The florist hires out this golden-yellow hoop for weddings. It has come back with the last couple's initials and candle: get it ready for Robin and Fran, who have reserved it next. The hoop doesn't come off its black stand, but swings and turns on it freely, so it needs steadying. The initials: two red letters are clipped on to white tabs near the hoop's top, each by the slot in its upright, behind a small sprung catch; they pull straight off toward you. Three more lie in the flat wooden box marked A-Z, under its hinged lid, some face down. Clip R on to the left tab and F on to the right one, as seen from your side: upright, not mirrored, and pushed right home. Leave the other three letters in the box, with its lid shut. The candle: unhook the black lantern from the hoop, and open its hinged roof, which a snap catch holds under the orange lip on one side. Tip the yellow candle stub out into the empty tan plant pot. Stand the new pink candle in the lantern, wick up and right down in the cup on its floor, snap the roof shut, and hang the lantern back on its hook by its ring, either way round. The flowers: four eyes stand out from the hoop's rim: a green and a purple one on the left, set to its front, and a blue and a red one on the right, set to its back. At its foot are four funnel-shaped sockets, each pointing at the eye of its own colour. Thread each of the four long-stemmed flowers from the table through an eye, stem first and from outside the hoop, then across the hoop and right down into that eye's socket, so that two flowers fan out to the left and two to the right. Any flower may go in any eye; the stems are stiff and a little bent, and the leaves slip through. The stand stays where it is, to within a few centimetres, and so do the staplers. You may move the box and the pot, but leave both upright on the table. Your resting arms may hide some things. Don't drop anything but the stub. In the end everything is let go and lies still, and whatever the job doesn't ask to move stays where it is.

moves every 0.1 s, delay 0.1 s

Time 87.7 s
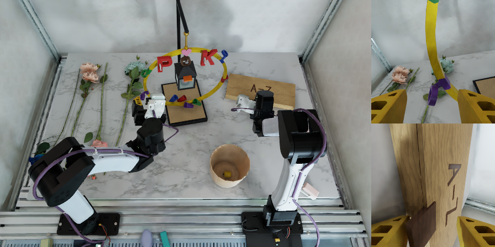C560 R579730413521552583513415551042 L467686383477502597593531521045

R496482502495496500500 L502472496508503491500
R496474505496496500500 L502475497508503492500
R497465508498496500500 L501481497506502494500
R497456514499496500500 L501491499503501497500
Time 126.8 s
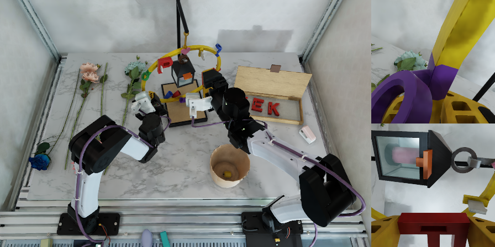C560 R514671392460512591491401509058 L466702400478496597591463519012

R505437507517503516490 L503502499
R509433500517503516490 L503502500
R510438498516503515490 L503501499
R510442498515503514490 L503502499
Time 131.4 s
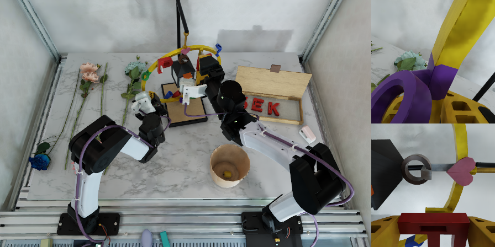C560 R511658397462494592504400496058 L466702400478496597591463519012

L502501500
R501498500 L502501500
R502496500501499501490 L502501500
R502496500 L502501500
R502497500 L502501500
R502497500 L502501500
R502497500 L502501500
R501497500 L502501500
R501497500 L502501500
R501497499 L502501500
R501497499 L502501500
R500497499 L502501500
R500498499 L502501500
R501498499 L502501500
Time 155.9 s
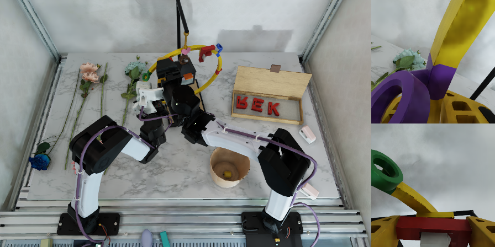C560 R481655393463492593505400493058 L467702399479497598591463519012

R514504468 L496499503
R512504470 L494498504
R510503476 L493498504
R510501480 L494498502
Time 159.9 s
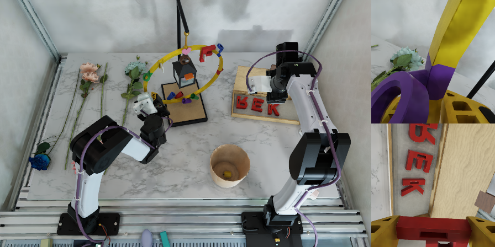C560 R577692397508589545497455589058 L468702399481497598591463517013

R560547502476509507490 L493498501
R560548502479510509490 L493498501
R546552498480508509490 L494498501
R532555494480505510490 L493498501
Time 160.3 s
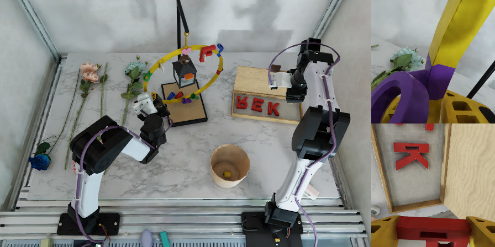C560 R603705404511596527512472595058 L468702399481497598591463517013

R511555489481502510490 L494498501
R499554487481500510490 L494498501
R493538486485499509490 L493498501
R493525486488500508490 L493498501
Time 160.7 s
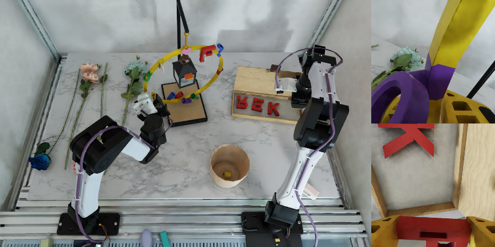C560 R610719405509598515517483597058 L468702399481497598591463517013

R493514486490500507490 L494498501
R493512487491500507490 L494498501
R493512487491500507490 L493498501
R493513486491500507490 L493498501
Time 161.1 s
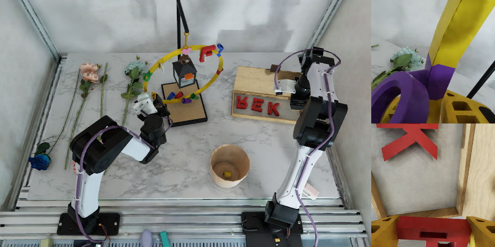C560 R610720405508599514517485597058 L468702399481497598591463517013

R493513486491500506490 L493498501
R495511486492500505490 L494498501
R497506488494500504490 L494498501
R500501492497500502490 L493498501
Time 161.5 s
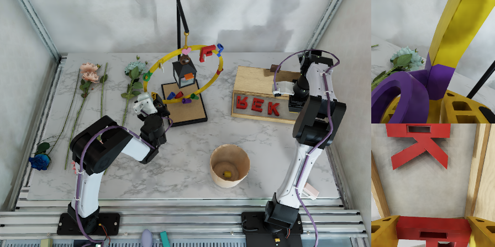C560 R608724403503600508517491598058 L468702399481497598591463517013

R501498496 L493498501
R500499499 L494498501
R500499500 L494498501
L493498501
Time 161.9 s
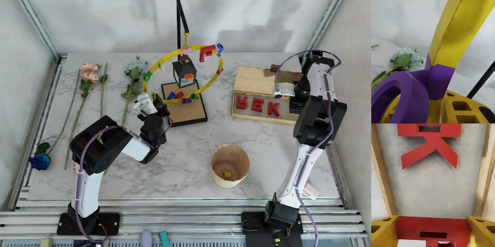C560 R608724401502600506517494598058 L468702399481497598591463517013

L493498501
R499502501500500500490 L493498501
R499504502 L493498501
R498506502499500500490 L494498501
R498509503 L493498501
R497511504498500500490 L493498501
R497512504 L493498501
R497512504498501500490 L493498501
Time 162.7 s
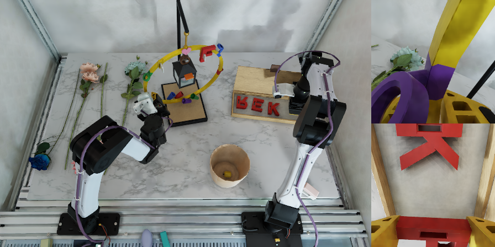C560 R608725401501600505517495598058 L468702399481497598591463517013

R497511503 L493498501
R497510504 L494498501
R497511504498501500490 L493498501
R496512505 L494498501
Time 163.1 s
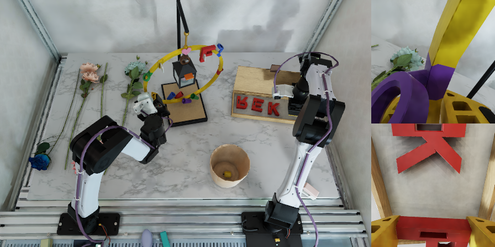C560 R608728401501600503517497598058 L468702399481497598591463517013

R496511505 L493498501
R495512503497501500490 L493498501
R494511503 L494498501
R494510503 L493498501
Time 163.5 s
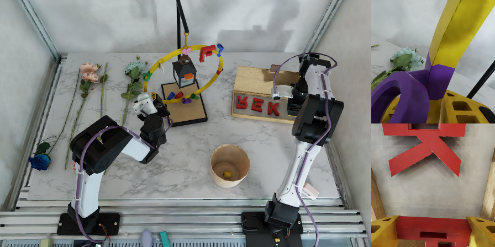C560 R609730402500600502517498598058 L468702399481497598591463517013

R493511501497501500490 L493498501
R494513501497501500490 L493498501
R494512501497501500490 L493498501
R494512500497501500490 L494498501
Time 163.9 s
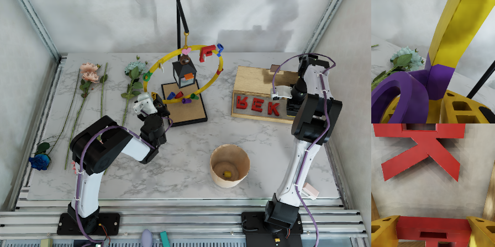C560 R608732403500600501517499599058 L468702399481497598591463517013

R494511501 L494498501
R495511501497501500490 L494498501
R495513501497501500490 L493498501
R495511501497501500490 L493498501
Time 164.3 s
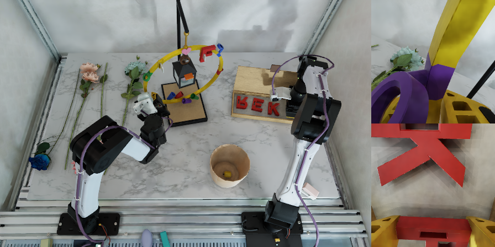C560 R608735403499600500517501599058 L468702399481497598591463517013

R494509499 L493498501
R494507499 L493498501
R494506499 L493498501
R494507499 L494498501
R494507499 L494498501
R494506499 L494498501
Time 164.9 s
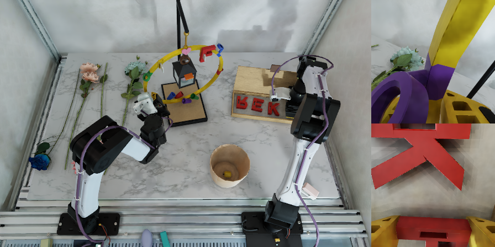C560 R608735403499600499517501599058 L468702399481497598591463517013

R495506499 L493498501
R500500500500500500490 L493498501
R500500500 L493498501
L493498501
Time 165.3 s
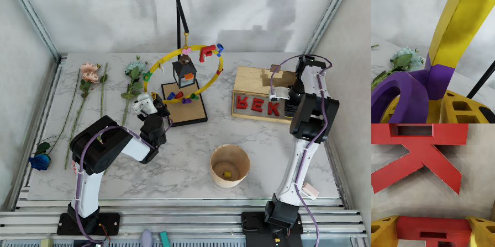C560 R608735404500600499518501598058 L468702399481497598591463517013

L494498501
R500500500500500500514 L493498501
R500500500500500500512 L493498501
R500500500500500500511 L493498501
R501501503 L494498501
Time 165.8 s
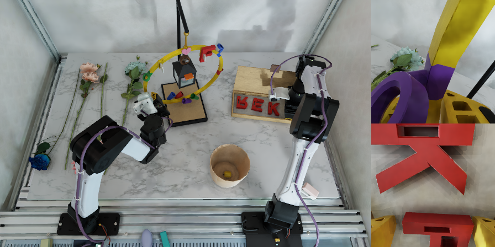C560 R607735403500600497518503598069 L468703399481497598591463517013

R501501503 L494498501
R501500503 L493498501
R500487501503504500500 L493498501
R498474498505509500500 L494498501
R492458498507520501500 L494498501501498500530
R486443497508530502500 L493497501501498500530
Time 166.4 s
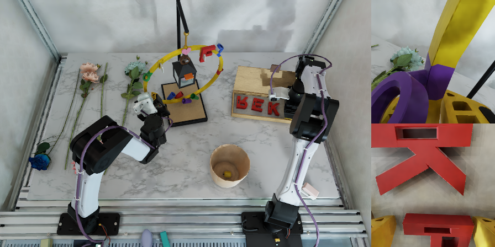C560 R607735403500600497520503598069 L468703399481497598591463517013

R478433498509539503500 L490496501502496496522
R472430497508545505500 L476487502506490487500
R469435498508549506500 L476484486508488484500
R470440499507552507500 L480483470508487484500
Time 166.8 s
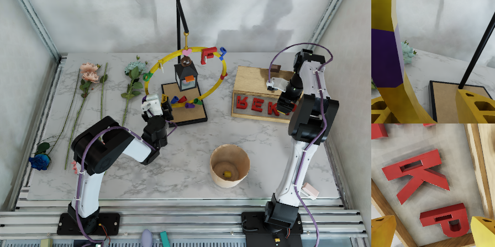C560 R602726404498600502548499588069 L474706399491502600597478509041

R472445497506554507500 L499485456505499488500
R473447498506554508500 L518481449504511491500
R474450497506555508500 L524466450503525492506
R475450498507555508500 L523456455502535493506
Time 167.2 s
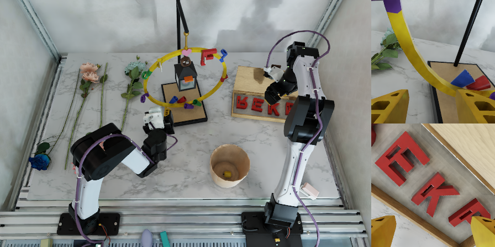C560 R591717405495600506587502550069 L478711385502506600599483499042

R477452498506555507500 L519453460501541494508
R478454499506555507500 L518459463499545496505
R479457499506555507500 L513469466498545499507
R480459499506555507500 L510476466496546501505
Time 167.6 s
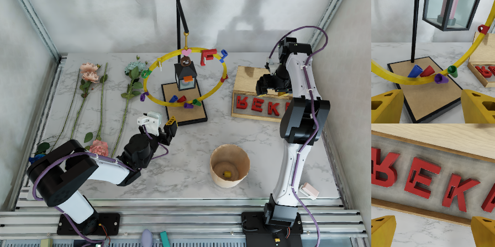C560 R582713406494599508600506502069 L484698373544506589589484457052

R481459499506555507500 L507475464497546501507
R482460500505555506500 L504472463497547501505
R484462502505555506500 L501462461500547499506
R485464504506555506500 L499450462503547497500
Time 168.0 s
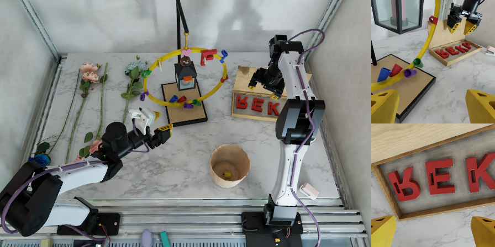C560 R574710406493599511588511454069 L484692364579512560561486422060

R486472504505555506500 L495436461507546494500
R488477505504555506500 L492432459509546493500
R488479508505555506500 L490436470509538494500
R489482511505555506500 L489441482509531495500
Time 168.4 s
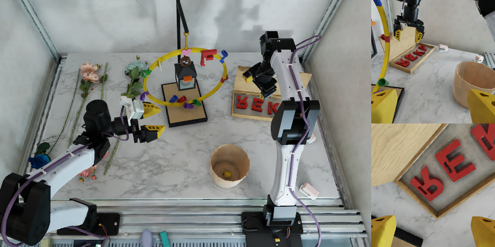C560 R568707408493599514559515421069 L483679357597507525525491404063

R490490512504552505500 L492462491504518497500
R490494515505550505500 L495482497499509498500
R492506514502541503500 L497494499496502499500
R493515512500533501500 L498495504496498500500
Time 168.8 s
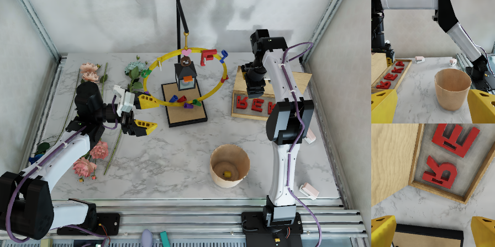C560 R560706409493598516510517402069 L481665351600501495495501400063

R500525509497522499500 L498494508496495500500
R505529507496514497500 L498493509497494500500
R509530506495509496500 L498493509497494500500
R510531505495506495500 L498493509497494500500
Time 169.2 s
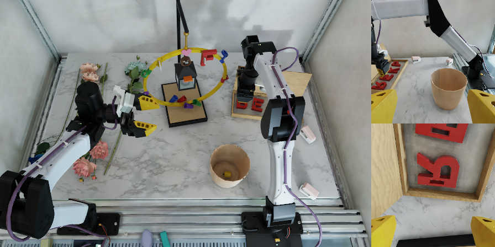C560 R556716411494599512490511401069 L481665351600501493493501400063

R510518505497504495500 L499494507498495500500
R510503505501503495500 L500495505499496500500
R510489506504502496500 L500496503
R510485505505502496500 L500497501
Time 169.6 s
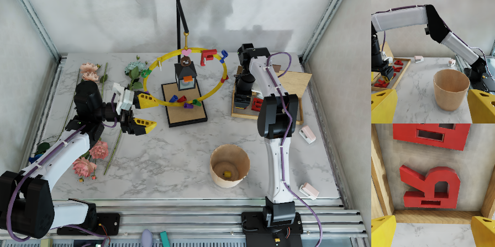C560 R556727411495600503487502401069 L480664353600501497497497400063

R510485505505501496500 L500497499
R510485505505501496500 L500498498
R509485504504501497500 L500499498
R507485503504501498500
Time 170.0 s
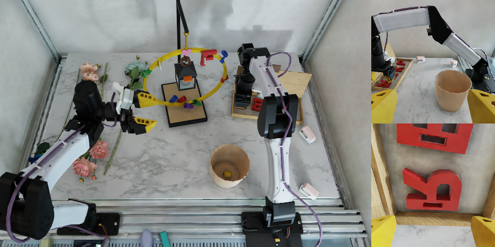C560 R557727411497600503487503401069 L480664353600501498498498400063

R505485503504501499500
R502486502503501500500
R501488502
R500494501
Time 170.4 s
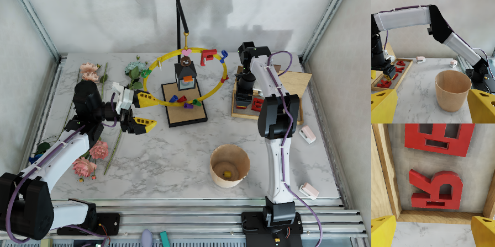C560 R558725412499600506487506401069 L480663353600501498498498400063

hold
R500502498
R500502498
R500502498
R500502498
R500502498
R500502498
R500501498
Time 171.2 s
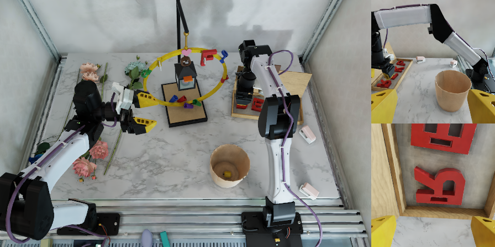C560 R558723412499600508487507401069 L480663353600501498498498400063

hold
hold
hold
hold
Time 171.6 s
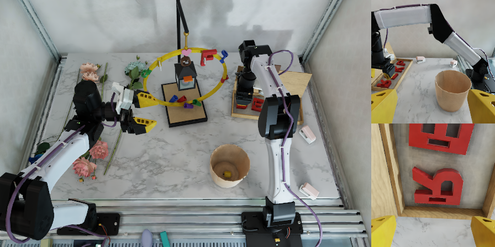C560 R558723412499600507486507401069 L480663353600501498498498400063

R500504500
R500508500
R500509500499500500500
R501512500498501500500
R501515500
R501516500
R501520499497501500500
R501522499496501500500
R501524499496501500500
R501527499495501500500
R501530499495501499500
R501531499495501499500
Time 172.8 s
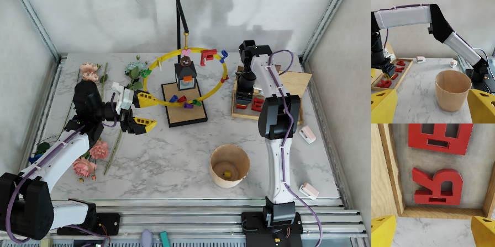C560 R558723412499600507485506401069 L480663353600501498498498400063

R501533499494501499500
R501534499494501499500
R501533499495501499500
R501531499495500499500
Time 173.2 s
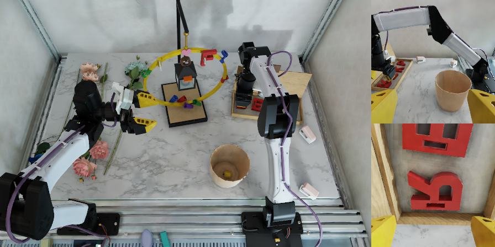C560 R558726412499600505485505401069 L480663353600501498498498400063

R501529500496500500500
R501529499495500500500
R501532499495500499500
R501533499495500499500
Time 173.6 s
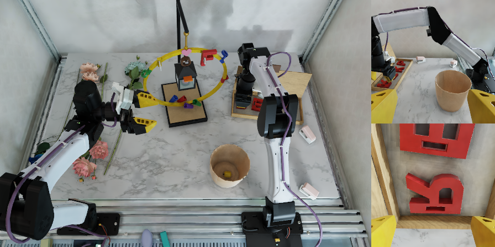C560 R558728412499600503484503401069 L480663353600501498498498400063

R501533499495500499500
R501534500495500499500
R501532499495500499500
R501530500496500500500
